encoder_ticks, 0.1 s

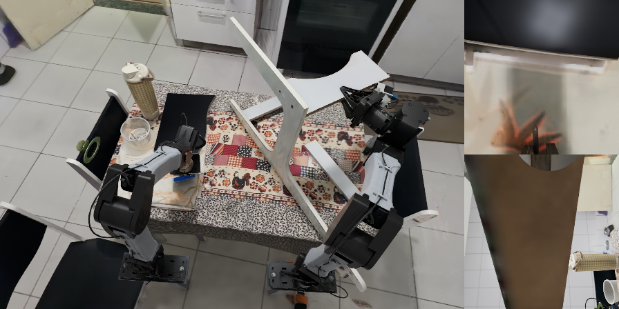R joints -29 92 72 27 -71 98, 435 -289 352, 74 67 3, 0 5 -100, 13. L joints -14 99 56 -32 -6 -20, 340 168 14, 28 5 -96, 14 -99 -1, 10. Camera -103 -14 925, 49 2 -87, 6 -100 1
1715,3097,2862,2352,1239,3160,13,1894,3169,2687,1682,1975,1815,10

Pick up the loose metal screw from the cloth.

1715,3097,2862,2352,1239,3160,0,1894,3156,2691,1681,1974,1816,0
